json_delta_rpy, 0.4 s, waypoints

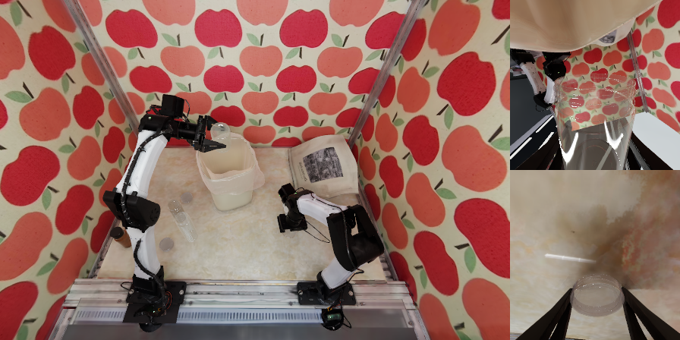R 238 -196 20, 1 2 -100, 15 -99 -2, 64. L 398 65 396, 2 -97 -23, 94 -6 33, 62. Camera -146 -42 877, 64 0 -77, 1 -100 1

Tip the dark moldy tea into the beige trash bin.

{"right": {"position": {"x": -6.8, "y": -5.6, "z": -6.9}, "rotation": {"roll": -1.5, "pitch": 1.5, "yaw": -0.5}, "grip": 0.56}, "left": {"position": {"x": 0.2, "y": -1.0, "z": -5.7}, "rotation": {"roll": -0.1, "pitch": 2.5, "yaw": -0.5}, "grip": 0.53}}
